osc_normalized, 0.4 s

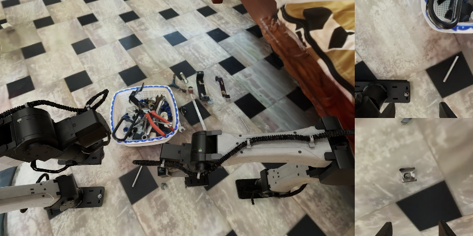R 43 -76 110, -1 -1 -100, 100 3 -1, 46. L 97 232 196, 20 1 -98, 0 -100 -1, 45. Camera -80 1 715, 50 -5 -87, -5 -100 3

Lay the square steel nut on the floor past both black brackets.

[-0.041, 0.021, -0.082, -0.001, 0.001, 0.062, 0.02, 0.001, 0.000, -0.001, 0.000, 0.000, 0.000, 0.02]
